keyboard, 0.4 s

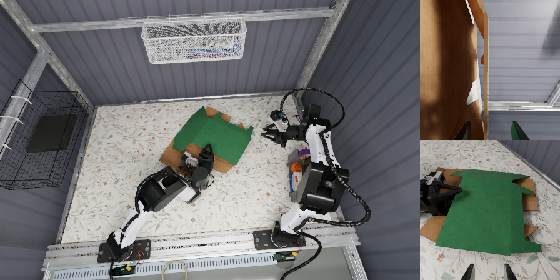R 215 768 487, -79 50 35, 40 0 92, 26. L -18 904 488, 17 1 98, 1 -100 1, 37. Camera 962, -1 86 51, 100 1 0

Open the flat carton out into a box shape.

L> a1 r1 w1 q1
